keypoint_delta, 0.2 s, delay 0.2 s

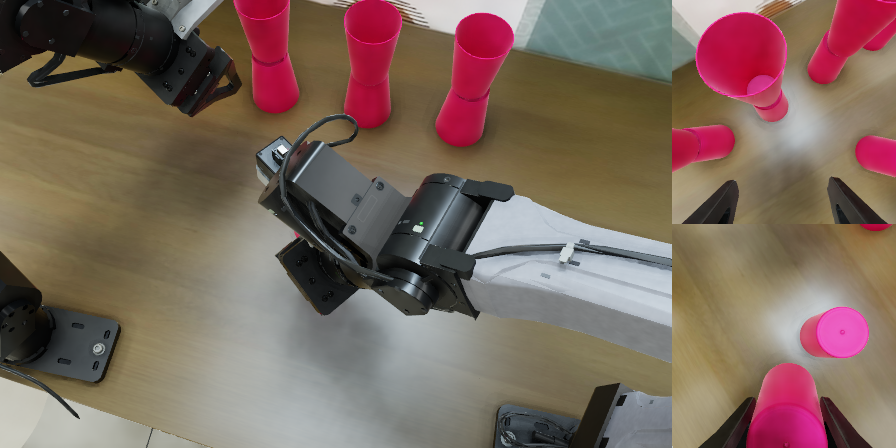R -22 598 233, -32 88 36, 75 1 66, 50. L -135 539 415, 39 84 39, 69 2 -73, 65. Camera 705, -1 92 40, 100 1 0

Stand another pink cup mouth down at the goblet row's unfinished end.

R543470513516498535526496505 L533518468495505466526508479
